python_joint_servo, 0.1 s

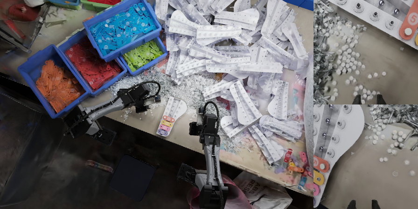R joints 19 75 47 -40 -19 5, 247 -165 98, 22 42 -88, 35 -88 -33, 18. L joints -32 86 52 -34 18 21, 245 95 81, 13 -45 -88, -85 -51 13, 18. Camera 51 -40 1408, 16 7 -98, 41 -91 0
right.servo_j([0.337, 1.307, 0.818, -0.706, -0.328, 0.082])
right.gripper.move(0.018)
left.servo_j([-0.557, 1.494, 0.900, -0.602, 0.314, 0.373])
left.gripper.move(0.018)

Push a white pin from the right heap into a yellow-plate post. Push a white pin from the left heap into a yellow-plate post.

right.servo_j([0.268, 1.477, 0.984, -1.000, -0.150, 0.205])
right.gripper.move(0.019)
left.servo_j([-0.470, 1.630, 1.126, -0.980, 0.108, 0.346])
